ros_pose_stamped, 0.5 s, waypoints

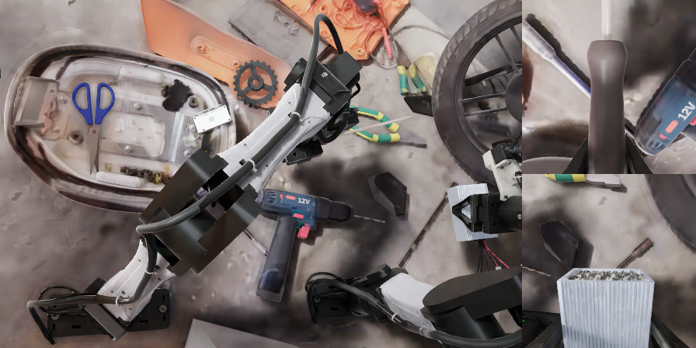R 149 -411 143, 24 7 -97, 7 -100 -5, 65. L 274 -82 88, -7 -12 -99, -96 -27 10, 29. Camera 48 154 884, 21 -22 -95, -5 -98 21
right_pose: {position: {x: 0.1492, y: -0.4113, z: 0.1429}, orientation: {x: -0.992, y: -0.031, z: -0.120, w: 0.031}}
right_gripper: {position: 0.0650}
left_pose: {position: {x: 0.2739, y: -0.0815, z: 0.0880}, orientation: {x: 0.797, y: -0.600, z: 0.008, w: 0.070}}
left_gripper: {position: 0.0290}

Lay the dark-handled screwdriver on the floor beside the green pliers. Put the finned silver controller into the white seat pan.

right_pose: {position: {x: 0.1504, y: -0.4104, z: 0.1423}, orientation: {x: -0.991, y: -0.033, z: -0.121, w: 0.034}}
right_gripper: {position: 0.0236}
left_pose: {position: {x: 0.2889, y: -0.1556, z: 0.0557}, orientation: {x: 0.667, y: -0.743, z: 0.022, w: 0.059}}
left_gripper: {position: 0.0000}
